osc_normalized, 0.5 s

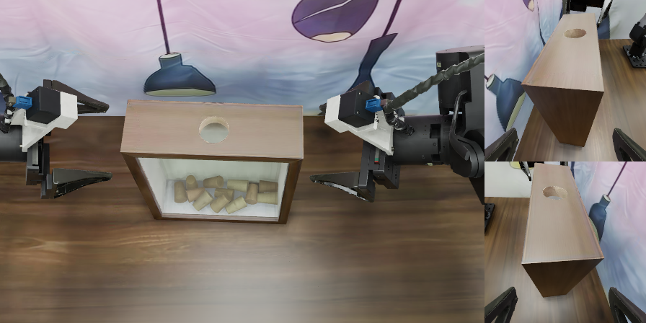R 286 -99 250, 20 85 -48, 98 -17 12, 92. L 294 187 240, 14 -92 -37, -99 -12 -8, 92. Camera -3 5 859, 40 0 -92, 0 -100 0

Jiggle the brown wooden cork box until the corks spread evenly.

[0.000, -0.004, 0.003, 0.000, 0.000, 0.000, -0.99, 0.000, 0.002, -0.002, -0.006, 0.005, -0.001, -1.00]
